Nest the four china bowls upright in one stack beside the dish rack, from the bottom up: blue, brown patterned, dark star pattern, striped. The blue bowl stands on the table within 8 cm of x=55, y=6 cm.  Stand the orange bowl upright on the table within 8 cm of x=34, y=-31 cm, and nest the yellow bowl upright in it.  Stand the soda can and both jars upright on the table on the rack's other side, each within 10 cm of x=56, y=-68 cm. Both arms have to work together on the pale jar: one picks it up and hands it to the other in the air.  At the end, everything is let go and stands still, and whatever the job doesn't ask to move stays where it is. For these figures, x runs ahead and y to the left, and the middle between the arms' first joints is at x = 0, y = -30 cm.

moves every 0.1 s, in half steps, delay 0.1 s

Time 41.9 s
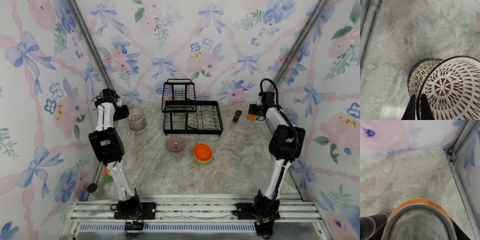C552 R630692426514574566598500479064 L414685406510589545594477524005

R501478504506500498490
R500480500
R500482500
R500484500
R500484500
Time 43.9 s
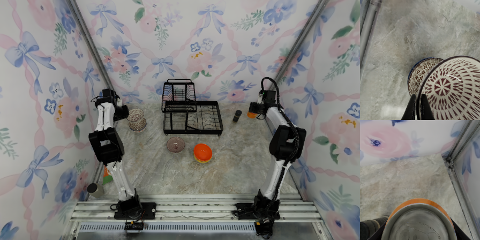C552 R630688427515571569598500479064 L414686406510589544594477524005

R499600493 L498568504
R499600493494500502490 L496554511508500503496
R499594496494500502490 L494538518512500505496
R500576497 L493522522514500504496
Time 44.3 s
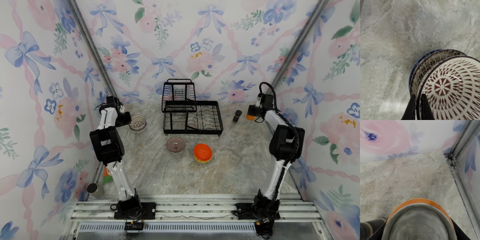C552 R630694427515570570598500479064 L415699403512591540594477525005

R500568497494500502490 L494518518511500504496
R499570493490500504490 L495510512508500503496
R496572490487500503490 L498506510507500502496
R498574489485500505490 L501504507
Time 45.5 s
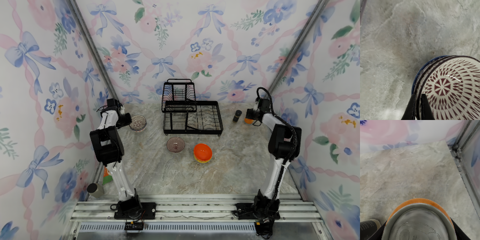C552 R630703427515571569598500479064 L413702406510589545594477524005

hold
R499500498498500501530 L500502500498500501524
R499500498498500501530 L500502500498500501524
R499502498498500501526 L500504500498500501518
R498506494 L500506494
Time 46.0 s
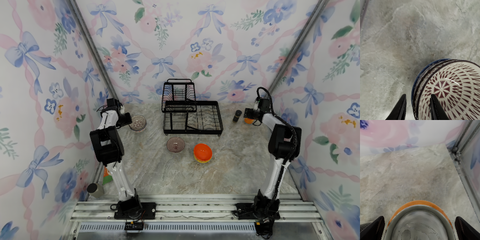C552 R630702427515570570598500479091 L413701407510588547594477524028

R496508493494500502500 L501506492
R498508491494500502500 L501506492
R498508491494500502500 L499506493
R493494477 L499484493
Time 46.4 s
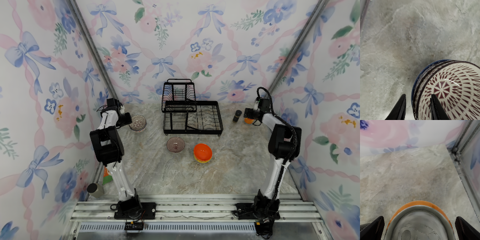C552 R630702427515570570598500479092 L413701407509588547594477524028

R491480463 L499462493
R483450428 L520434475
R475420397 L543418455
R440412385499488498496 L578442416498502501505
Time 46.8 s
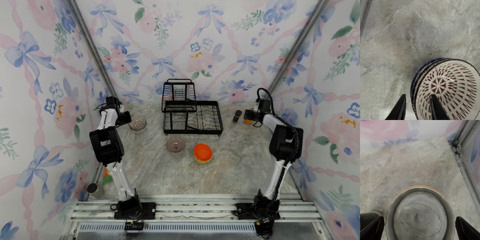C552 R628701421514573567598501479092 L414697405510588546594477524028

R413420387500478497500 L607470392498504501505
R380460392495466497491 L618504382
R362496395487458498493 L614518396500502503500
R360514396483456496490 L614520418505500503500
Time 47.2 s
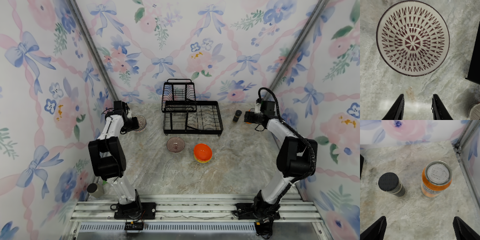C552 R615686405508570571599500489085 L433692386513590542595477520033

R362514395483456496493 L616516429508498503500
R365508392485456495490 L625514445510496505505
R367506392488456495494 L630514454508494503505
R370512393488456492491 L628516471508492503505
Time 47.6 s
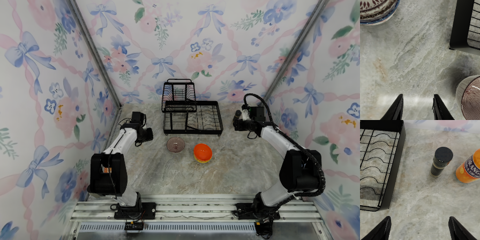C552 R591685391492574567599499512073 L456696372514590540597479514036

R372522391485458492493 L624520478507490502500
R373528390485458489490 L593516491507486502500
R379532390485460489493 L568514499505484503500
R386534392487462488490 L528514508503484503500
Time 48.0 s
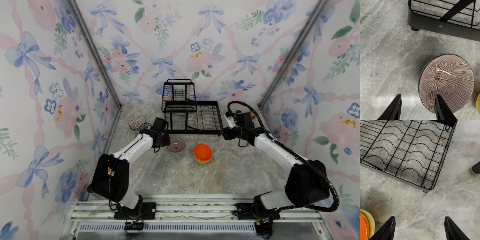C552 R567684376476577560593499538061 L479697366516589542597478509040

R391536396488466486493 L502516511501486504500
R393538397490468485490 L493508514503488503500
R395540397490468485494 L493504514503492503500
R402540405491470484491 L493504514503494503500
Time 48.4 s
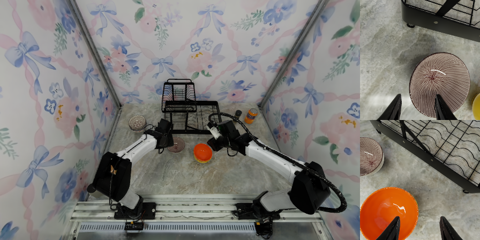C552 R543686360465580550580498560050 L481699365514590542597478514040

R409542412491472484494 L495504512503496503500
R431540435494480484494 L496504511
R449528457497486487500 L497502508
R478514484499496490500 L497500505
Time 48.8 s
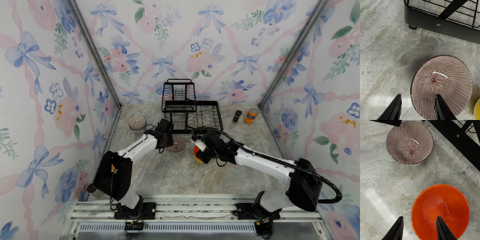C552 R526691345460583539566497575041 L481700366512590543597480515040

R497508500502502493500 L498498504
R510510505501506492500
R511514504501504492500
R511514504501504492500
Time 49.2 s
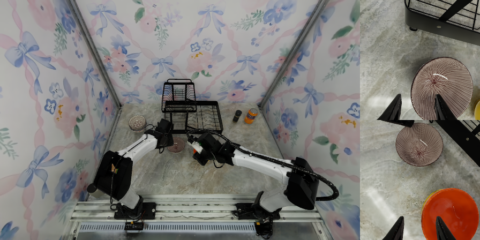C552 R523690343460583538565497576041 L480700367512589543597480515040

R511514504499504493500
R510512502500502494500
R507508502
R504504499
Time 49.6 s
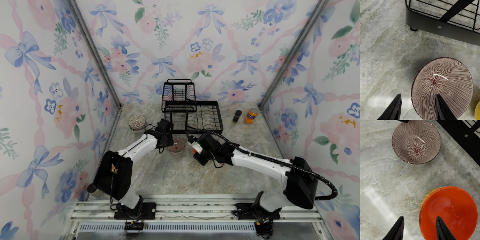C552 R524691344462584539566495575041 L480700367512589543597480516040

R503504497
R502504499
R503504497
R503504497
R502504496
R502504499
R502504499
R502504499
R500504497
R503524497502500499500 L500522497
R504544499504502499500 L500542497
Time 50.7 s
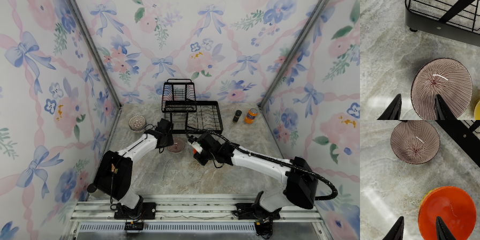C552 R524692344463584539566495575041 L480699367512589544597480515040

R506554500506502500500 L499558496
R498548507510502502500 L494570490
R488522513511502506500 L495552491
R483502514509502508500 L498528494
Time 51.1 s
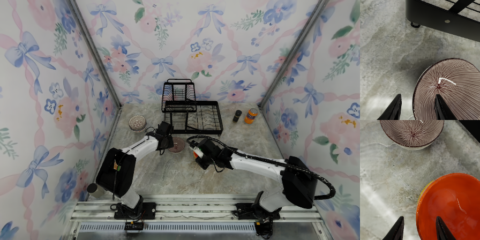C552 R527702342466586539567493574041 L480706367512590543597480516040

R483490514509500508500 L500512497
R485490510508500506500 L500510494
R490492506504500505500 L496514490
R491494505 L495514488
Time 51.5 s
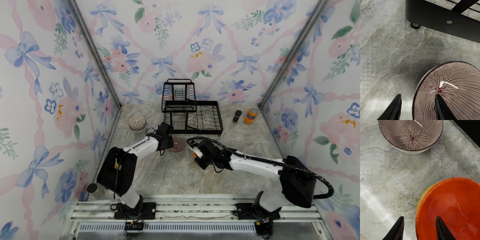C552 R526702343464584541567492574041 L480707368512589544596479516040

R495496504 L497512487
R495496504 L499506493
R497498503
hold
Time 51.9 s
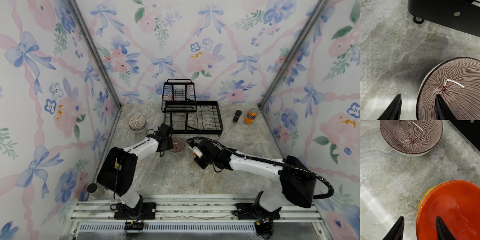C552 R526701344464583542567492574041 L480709367512589543597480516040

hold
hold
R498500501500500500460 L502498499500500500461
R498498501500500500460 L500498500500500500461
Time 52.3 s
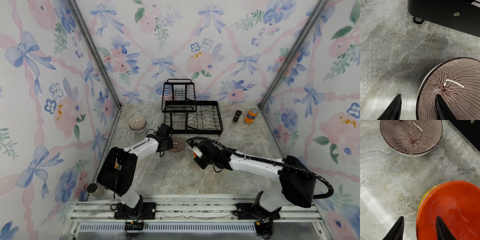C552 R525701344464583542567492574030 L480709367512589543597480516028

R498498501501500502482 L500498500500500500484
hold
hold
hold
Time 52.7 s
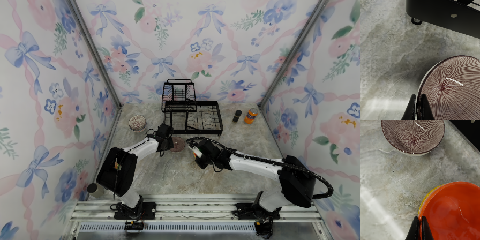C552 R525702344464583542567492574004 L480709367513589544596479515005

R500482500 L497484497
R500466500 L497466497
R500430500 L475434498
R498394501 L453404498500498500496
R457396511503500497496 L412392505506496498496
R421420518501500492496 L386394511509496495496
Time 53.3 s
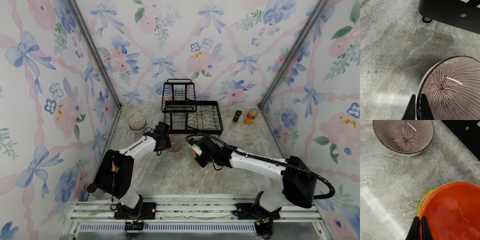C552 R524694345464583542567492574004 L474704365509591540597482518005

R395482525496500483496 L371408516508500493497
R394542528492502475496 L372422520505504493497
R433572548491504468496 L387422547506508492497
R461566568494506468496 L401418569509512492497
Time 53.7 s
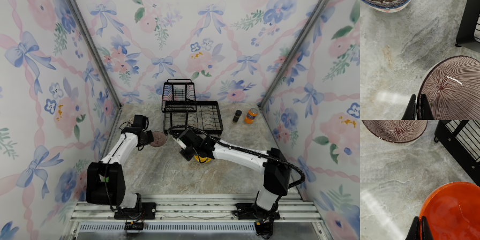C552 R504691350467585541564489576004 L449693367505591542595483527005

R493536572498504476496 L420422603509512492497
R516516568501504480496 L435432620506512492497
R531502542501502486496 L441444628505510490497
R524496522502502490496 L440448629505508490497
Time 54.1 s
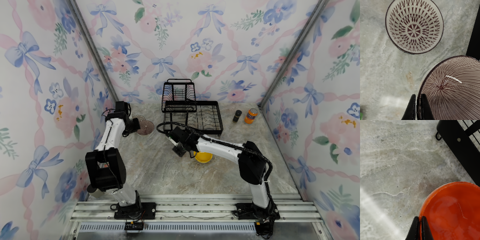C552 R500699359476589539564484575004 L432683383505590543595482526005

R514496507501500492496 L429466611506506492497
R510494502500500494496 L421482595505504490497
R508494503 L433496563503504492497
R508494503 L449502544503504492497
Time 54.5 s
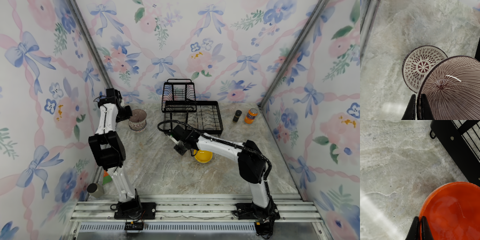C552 R501699361478589540563482575004 L417681402505590544594481527005

R505494503 L483494523505506490497
R505496503 L506482516508506491497
R504500502 L515474514509506492497
R504502502 L513472518510506494497
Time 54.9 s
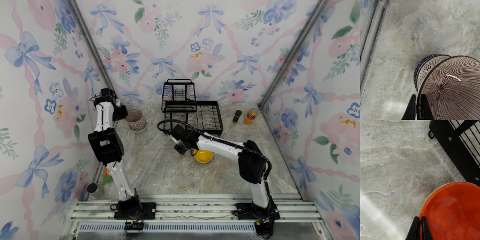C552 R502698361479589540563481575004 L411684404506591541594481528005

L513472518510504494497
L511472519512504492497
L510480515510504494497
L506490510506502495497
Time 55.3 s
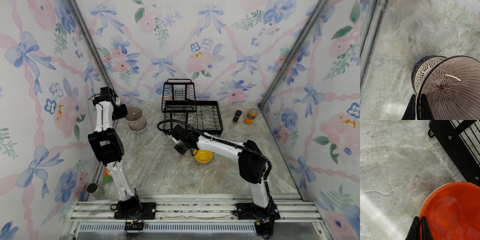C552 R502698361480589540563481575004 L412682405508590544594479526005

L504494507
L500494506
L498498504
L498500504
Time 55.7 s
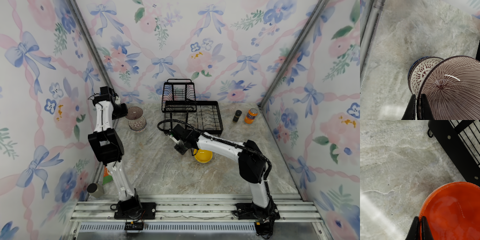C552 R502698361480589540563481575004 L413680405510589545594477524005

L497502503
L497502503
hold
hold
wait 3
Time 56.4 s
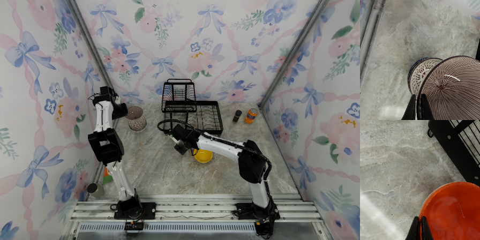C552 R502698361480589540563481575004 L413680406510588546594477524005

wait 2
R497516500 L499518498
R497530500 L499532498
R500544500 L500560497
R505556496 L500576494
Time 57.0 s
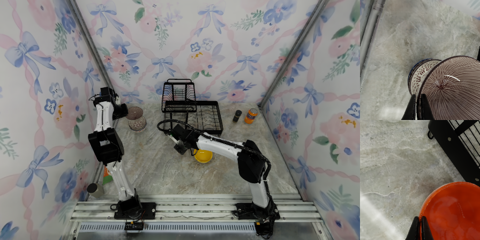C552 R501699362479589540563481575004 L413684406510588546594476524005

R506558495 L500564497
R503550497 L497542503505500503497
R502532499 L495518510508500503497
R502518499 L494512508508500503497
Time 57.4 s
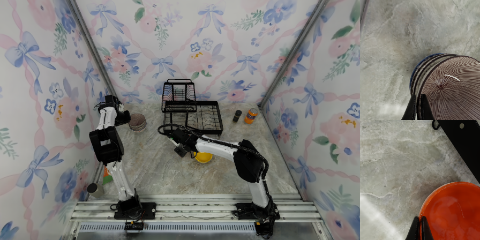C552 R502707361480590540563481575004 L414696405512590542594476525005

R503512497 L497506503505500503497
R505512496 L499504498
R506512495 L496502495
R506510495 L498502494
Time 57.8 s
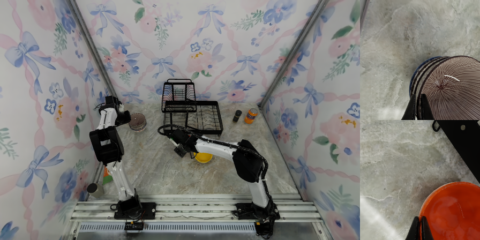C552 R501707362479589540563481575004 L414697406512589545594475524005

R505506496 L498502494
L496502493
L498502494
L498502494
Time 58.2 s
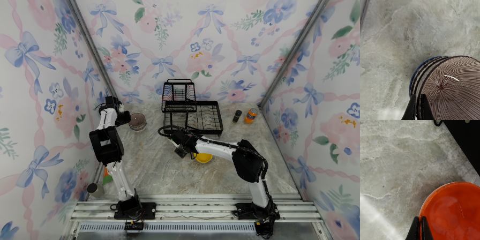C552 R502709361480589540563481575004 L414697406512588546594475524005

L496502495
L496502495
L496502495
L498502494
L499502496
L499502496
L499502496
L499500496
L499502496
L499502496
L499502496
L499502496
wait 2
R500498500500500500524 L500502497498500501525
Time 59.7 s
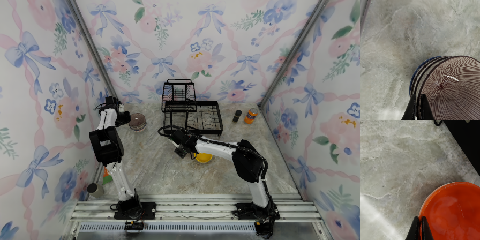C552 R502709361480589540563481575004 L414697406511588546594476524005

R500498500500500500524 L500502497500500500525
R500498500500500500518 L502500499499500498517
L505492503
L507490505503502495500
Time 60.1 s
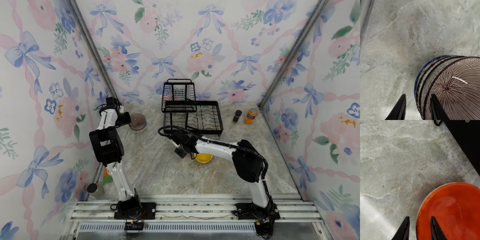C552 R502709361480589540563481575027 L412699405508589544594479526028

L507490508503502495500
R500480500 L507468508505502496500
R500462500 L505444506
R516430500497502503500 L497418479507490499506
R528398502494506508500 L492402448508476503506
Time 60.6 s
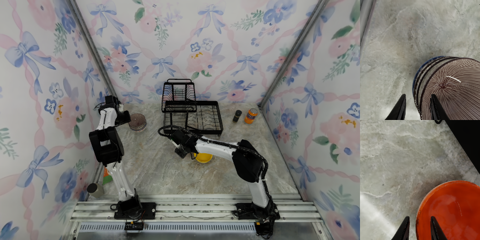C552 R503708361481590539563481575027 L412695406508589545594478525030

R574412500486514517507 L481424392511454509511
R611438497478522527507 L466454357513436515508
R640480488471528530507 L452486341514424519511
R642510483465528533500 L440494357519418526507
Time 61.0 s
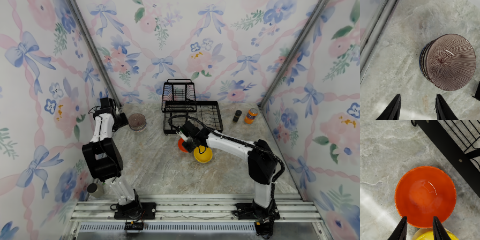C552 R516697363478590537571489570033 L413684386497587548589480542043

R615518483469524537505 L432494369521416530511
R596512486474520541500 L429492366520414533508
R563500488482514537500 L428496359517414535511
R539494490488508532500 L430502352514412535507
